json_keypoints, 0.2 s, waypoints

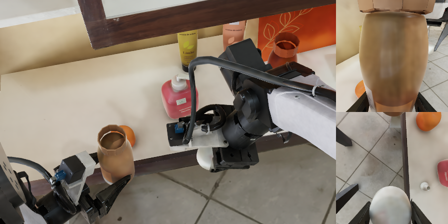R 243 -80 79, 20 38 -90, 98 -12 16, 51. L 266 97 72, 46 -89 -8, -89 -45 -12, 58. Camera -114 33 759, 56 -7 -82, -22 -97 -7
{"right": {"points": [219.6, -125.1, 187.1, 208.2, -75.5, 72.7, 277.9, -83.8, 84.3]}, "left": {"points": [211.3, 203.5, 80.9, 231.6, 79.7, 67.1, 300.9, 114.7, 76.6]}}

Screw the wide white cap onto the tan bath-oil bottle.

{"right": {"points": [203.0, -106.5, 204.0, 208.6, -57.8, 93.3, 238.1, -53.8, 100.9]}, "left": {"points": [194.2, 187.7, 56.0, 221.9, 70.2, 42.3, 256.7, 83.7, 50.0]}}
